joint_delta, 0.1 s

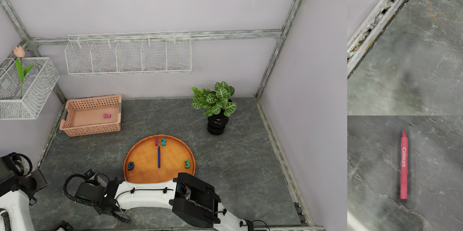R joints 79 126 101 -38 20 32, 160 202 77, 42 35 -84, 66 -75 2, 31. L joints 40 50 42 -48 3 5, 186 448 149, 45 32 -83, 57 -82 0, 44. Camera -121 -68 876, 64 0 -76, -2 -100 -2

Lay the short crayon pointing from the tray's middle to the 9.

R498499506516513500501 L500500504496505504499
